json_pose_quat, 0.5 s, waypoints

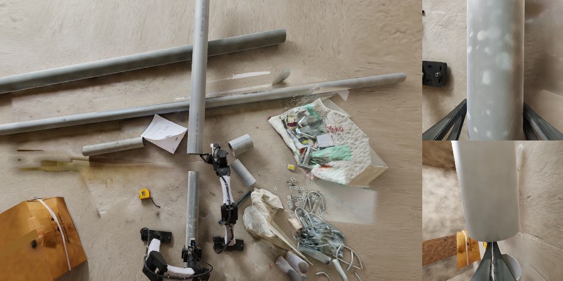R 572 -2 129, 31 86 -40, 0 -42 -91, 0. L -29 3 64, 42 19 -89, 8 -98 -17, 77. Camera 378 -85 1459, 23 2 -97, 10 -100 0
{"right": {"position": [0.572, -0.002, 0.129], "rotation": [0.530, -0.833, 0.086, -0.133], "gripper": 0.000}, "left": {"position": [-0.029, 0.003, 0.064], "rotation": [0.094, -0.971, -0.021, -0.219], "gripper": 0.077}}

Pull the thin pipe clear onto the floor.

{"right": {"rotation": [0.530, -0.834, 0.082, -0.132]}, "left": {"position": [-0.029, -0.005, 0.049], "rotation": [0.066, -0.969, -0.027, -0.235], "gripper": 0.042}}
